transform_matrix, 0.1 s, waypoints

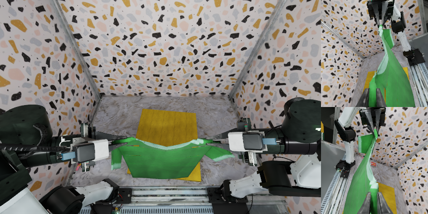R 42 -73 552, 17 93 -33, 89 0 46, 10. L 45 153 552, 27 -93 -25, -83 -10 -54, 11. Camera -124 60 878, 65 -2 -76, -1 -100 1
right matrix: -0.427 0.888 0.169 0.042 0.370 0.001 0.929 -0.073 0.825 0.459 -0.329 0.552; gripper: 0.010
left matrix: -0.482 -0.834 0.270 0.045 -0.354 -0.096 -0.930 0.153 0.801 -0.544 -0.249 0.552; gripper: 0.011

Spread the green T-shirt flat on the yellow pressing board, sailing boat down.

right matrix: -0.427 0.888 0.168 0.042 0.369 0.001 0.930 -0.073 0.826 0.459 -0.328 0.552; gripper: 0.000
left matrix: -0.483 -0.833 0.269 0.046 -0.349 -0.099 -0.932 0.152 0.803 -0.544 -0.243 0.552; gripper: 0.000
